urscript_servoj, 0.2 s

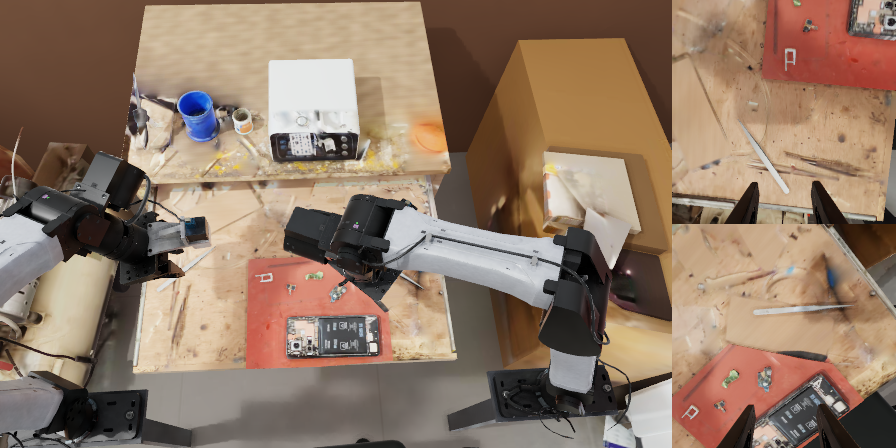R joints 65 114 100 -79 16 108, 193 -83 124, 23 -15 -96, -67 -74 -4, 46. L joints -26 78 57 -55 20 56, 224 230 121, 7 -41 -91, -99 -11 -3, 39. Camera -88 9 885, 44 -5 -90, -6 -100 3
servoj([1.1427, 1.9883, 1.7519, -1.3791, 0.2755, 1.8870]) # right
rq_move(132) # right
servoj([-0.4468, 1.3620, 0.9999, -0.9530, 0.3481, 0.9785]) # left
rq_move(151) # left

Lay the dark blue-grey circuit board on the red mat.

servoj([1.1400, 1.9694, 1.7603, -1.3926, 0.2663, 1.8896]) # right
rq_move(131) # right
rq_move(148) # left
